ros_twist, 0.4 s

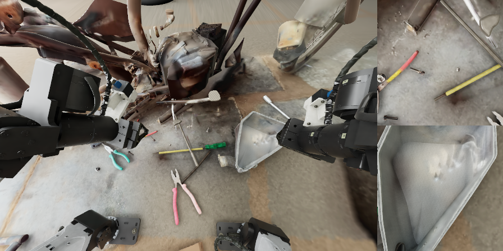R 247 -305 233, 44 -14 -88, -38 -92 -4, 40. L 267 127 237, 50 -23 -84, -34 -94 5, 73. Camera 86 -44 560, 52 4 -86, 4 -100 -2

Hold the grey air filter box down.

right_twist: {linear: {x: -0.007, y: -0.024, z: -0.073}, angular: {x: 0.01, y: -0.03, z: -0.41}}
right_gripper: {position: 0.040}
left_twist: {linear: {x: -0.022, y: -0.124, z: -0.072}, angular: {x: -0.12, y: -0.16, z: -0.44}}
left_gripper: {position: 0.072}
